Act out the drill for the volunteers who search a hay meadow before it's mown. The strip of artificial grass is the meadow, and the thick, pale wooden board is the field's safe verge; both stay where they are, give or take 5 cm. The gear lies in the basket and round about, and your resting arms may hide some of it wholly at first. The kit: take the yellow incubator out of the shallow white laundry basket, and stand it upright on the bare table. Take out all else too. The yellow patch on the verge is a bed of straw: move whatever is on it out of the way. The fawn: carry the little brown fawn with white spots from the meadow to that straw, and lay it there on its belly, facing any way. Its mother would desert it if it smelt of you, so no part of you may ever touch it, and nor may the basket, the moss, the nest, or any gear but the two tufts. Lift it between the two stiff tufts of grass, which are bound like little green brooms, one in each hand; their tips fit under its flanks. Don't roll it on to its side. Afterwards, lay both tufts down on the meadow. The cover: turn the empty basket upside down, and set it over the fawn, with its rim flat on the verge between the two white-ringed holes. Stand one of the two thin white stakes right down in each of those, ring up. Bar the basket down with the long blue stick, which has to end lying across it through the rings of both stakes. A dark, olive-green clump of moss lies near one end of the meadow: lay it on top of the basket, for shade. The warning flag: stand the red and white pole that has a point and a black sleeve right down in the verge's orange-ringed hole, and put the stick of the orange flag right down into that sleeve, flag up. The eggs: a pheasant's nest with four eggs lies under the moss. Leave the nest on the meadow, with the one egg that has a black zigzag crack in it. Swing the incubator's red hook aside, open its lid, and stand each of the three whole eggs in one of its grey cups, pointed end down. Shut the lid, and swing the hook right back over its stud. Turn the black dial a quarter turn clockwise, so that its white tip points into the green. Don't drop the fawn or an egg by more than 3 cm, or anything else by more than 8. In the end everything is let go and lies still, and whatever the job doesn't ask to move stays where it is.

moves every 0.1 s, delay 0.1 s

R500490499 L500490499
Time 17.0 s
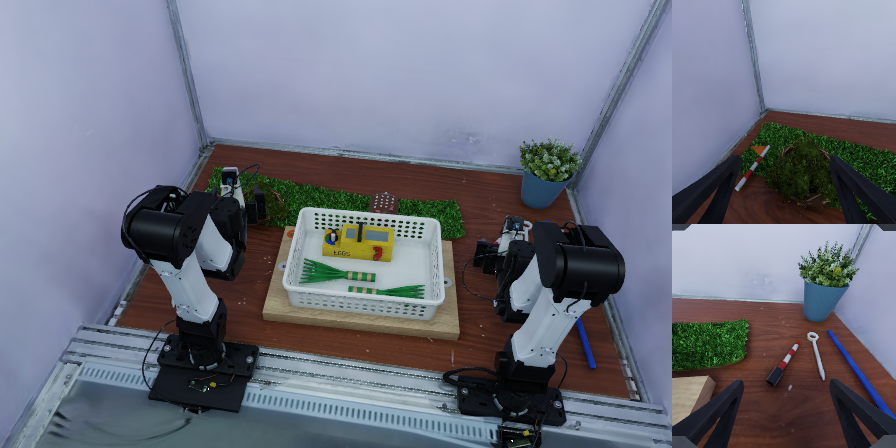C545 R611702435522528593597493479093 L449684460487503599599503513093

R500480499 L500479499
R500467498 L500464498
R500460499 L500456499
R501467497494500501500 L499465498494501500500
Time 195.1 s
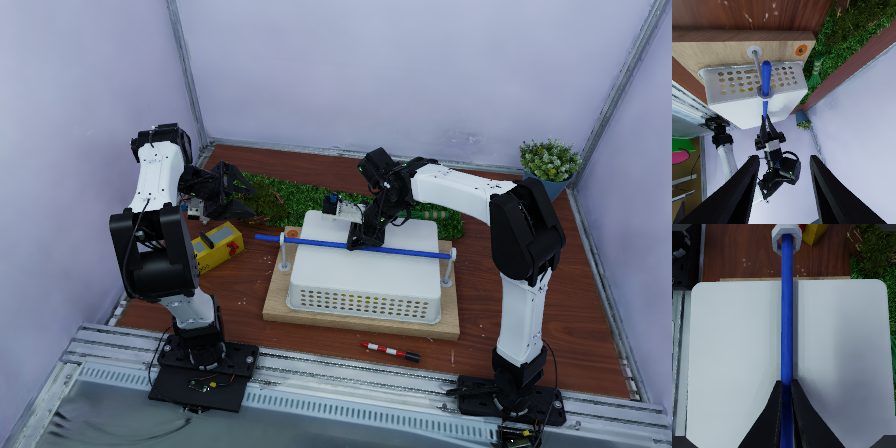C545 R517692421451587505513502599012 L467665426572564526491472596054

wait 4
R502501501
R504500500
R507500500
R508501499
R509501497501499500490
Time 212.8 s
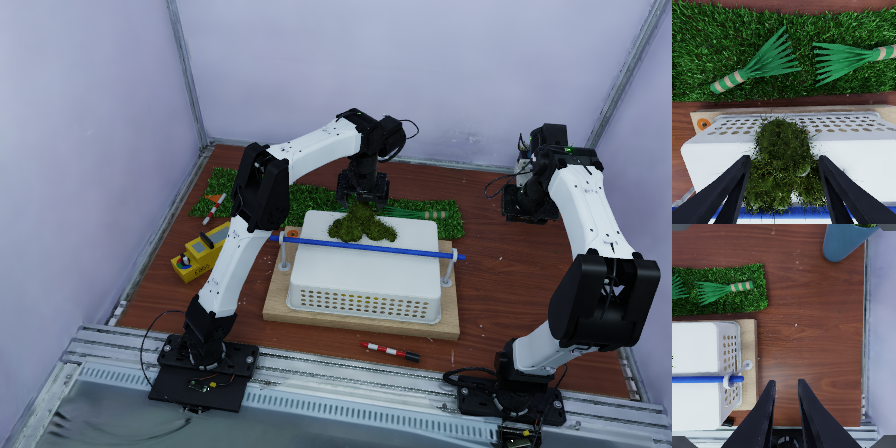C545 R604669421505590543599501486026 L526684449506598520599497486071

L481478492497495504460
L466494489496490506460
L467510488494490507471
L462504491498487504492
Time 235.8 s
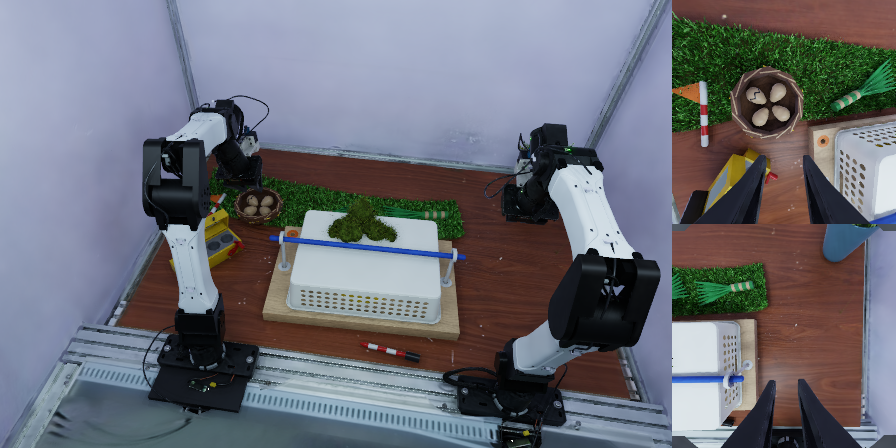C545 R604669421505590543599501486026 L458691467523594526596481481040

hold
hold
L502506505499504505500
L503510510499509509500
L505519519497517517500
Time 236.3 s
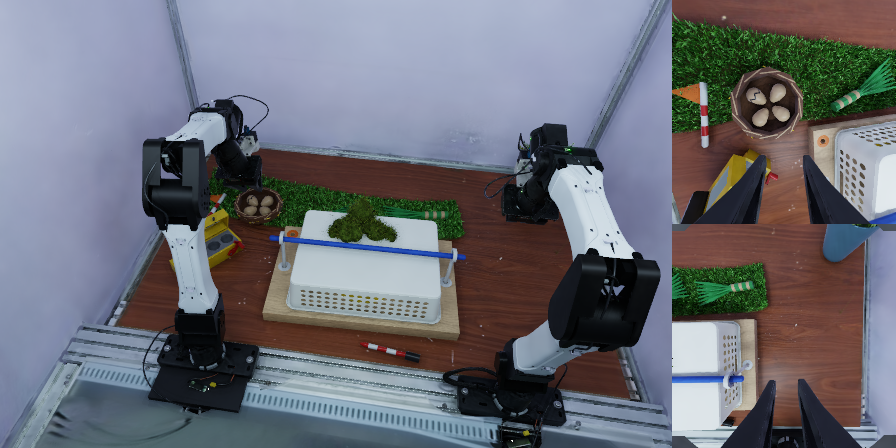C545 R604669421505590543599501486026 L458691468523594526596483478040

L508529524494524525500
L508536525491529529500
L506538522489531531500
L501534518488530530500
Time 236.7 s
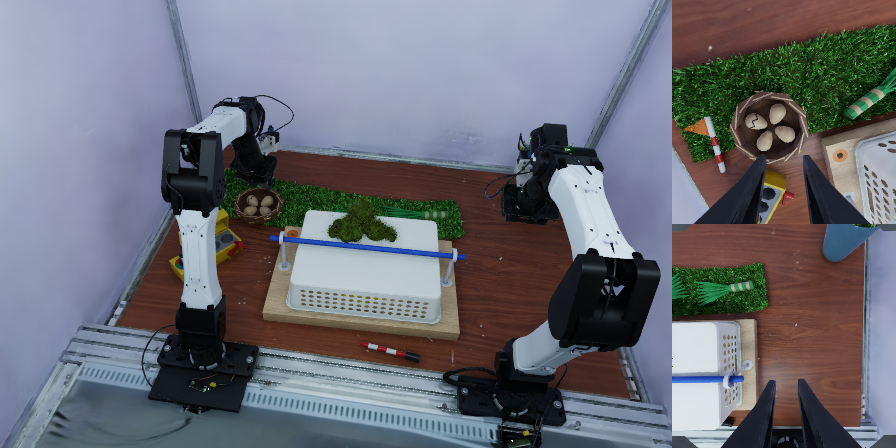C545 R604669421505590543599501486026 L464699479508598519589502454040

L498530515487529529500
L495524507488523524500
L493519500488517519500
L491513493490510513500
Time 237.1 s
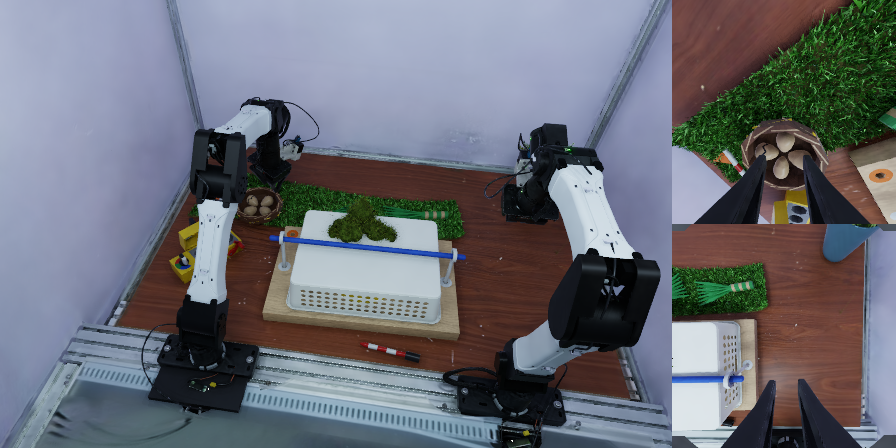C545 R604669421505590543599501486026 L466705486492599513573515433040

L492509492492506510500
L493508491494503507500
L495509492495502506500
L497509493495501505500
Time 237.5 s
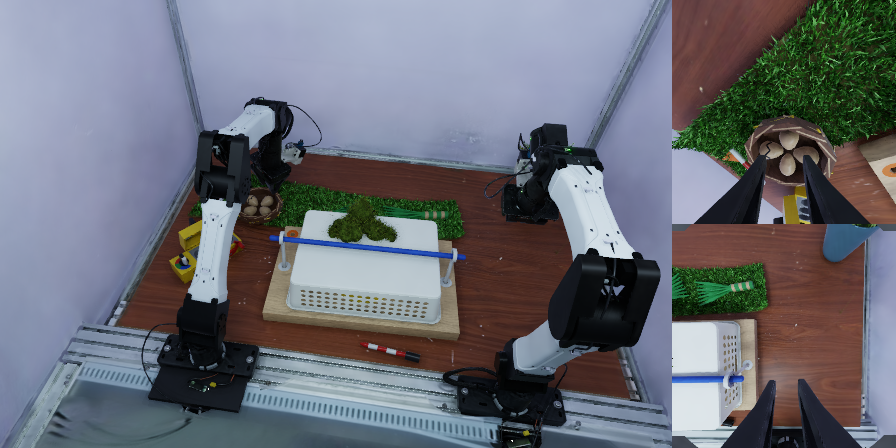C545 R604669421505590543599501486026 L464705486488599511569516429040

L497509493495500505500
L498509494496500504500
L499507496497500502500
L499502498
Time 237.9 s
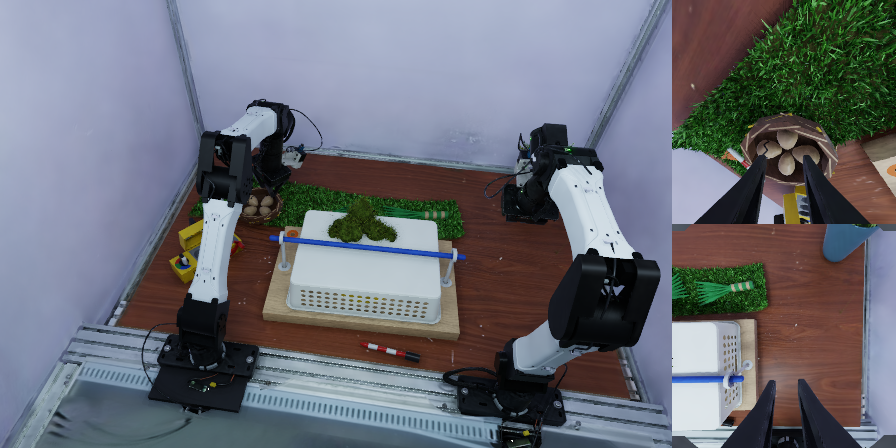C545 R604669421505590543599501486026 L464707484485599507568516428040

L499501499
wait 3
L500508502
L500513503
L501517503
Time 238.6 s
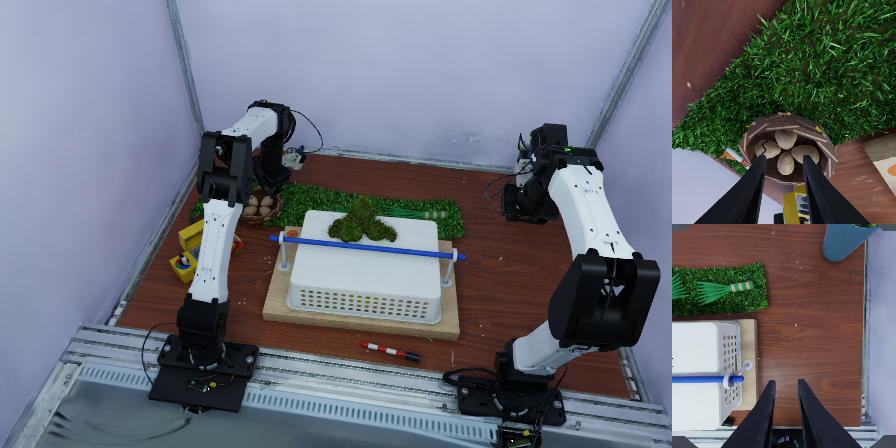C545 R604669421505590543599501486026 L464708484484599507568515428040

L500518503
L500516503
L500513503
L500512503
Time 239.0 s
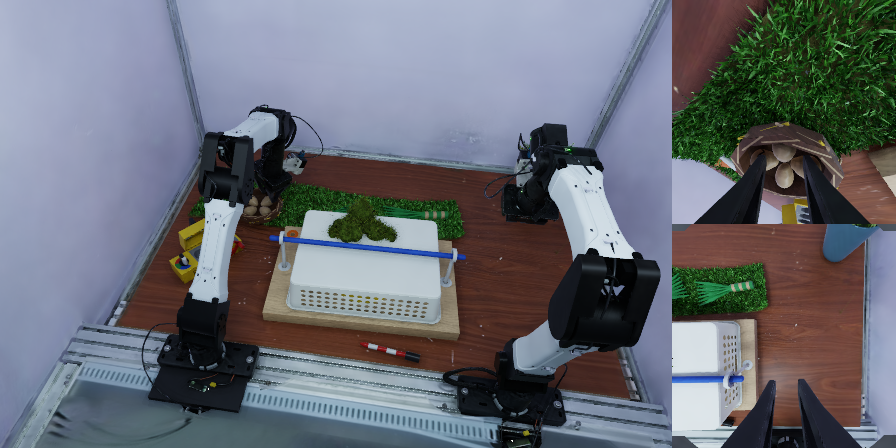C545 R604669421505590543599501486026 L464712484484599506568515428040

L499512503
L499513503
L499511502
L500509503
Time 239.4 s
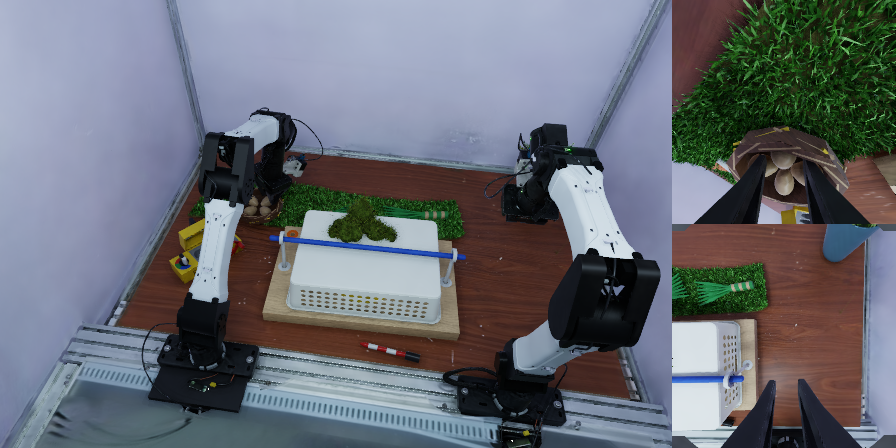C545 R604669421505590543599501486026 L463714484483598506567516428040

L501508503
L501507503
L501507502
L501507502
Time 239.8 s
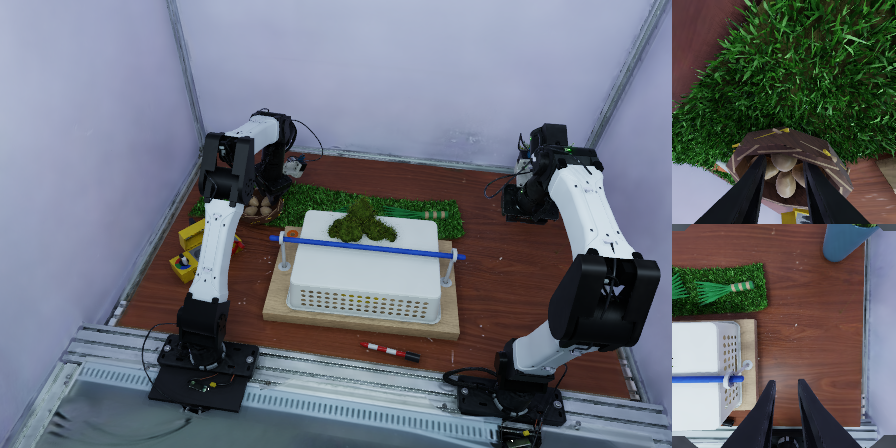C545 R604669421505590543599501486026 L463715484483598506567516428040

L501506502
L502504502
L502502501
hold
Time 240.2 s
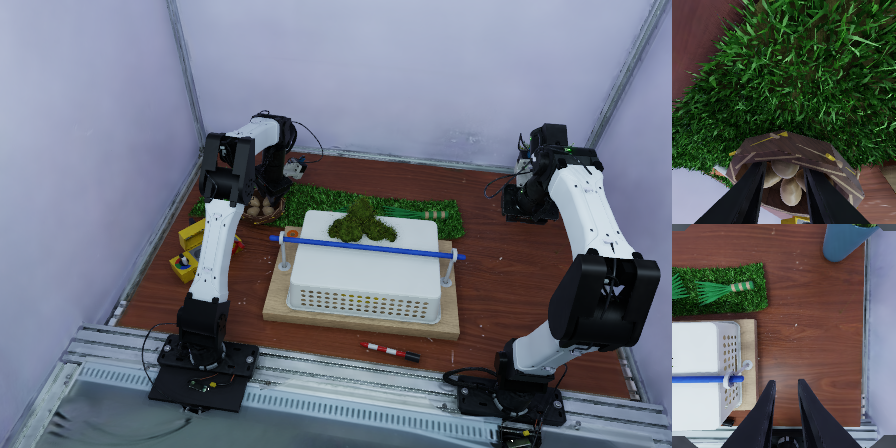C545 R604669421505590543599501486026 L463716485483598507568516428040

hold
hold
L501499499500500500481
L501499499500500500481
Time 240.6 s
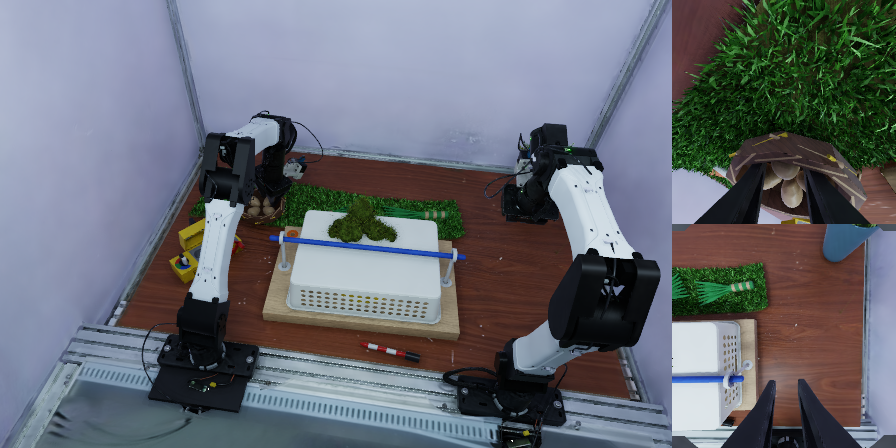C545 R604669421505590543599501486026 L464717485484598507568516428032

L500499499500500500489
L498498499500500501494
L499498499500500501494
L499498499500500501494
L498488499500500500504
L498478499
L498464499501499501500
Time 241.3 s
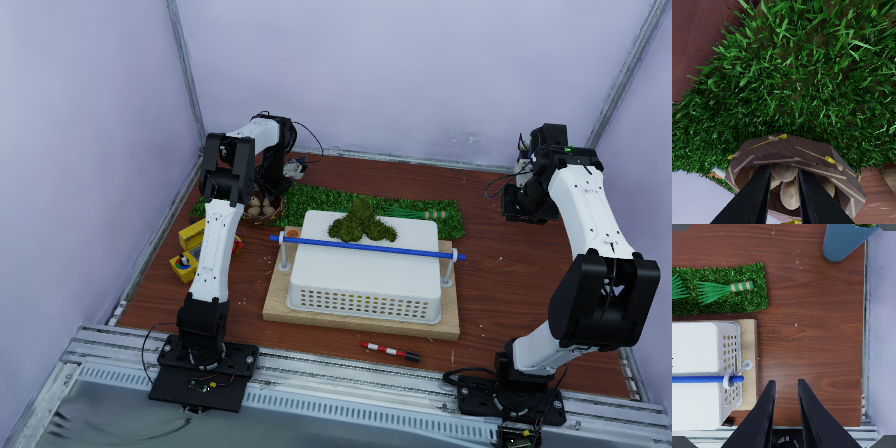C545 R604669421505590543599501486026 L464716485484599506568515428027

L499451498503498501500
L495447490509491503500
L490446480513484505500
L486445473520478506500
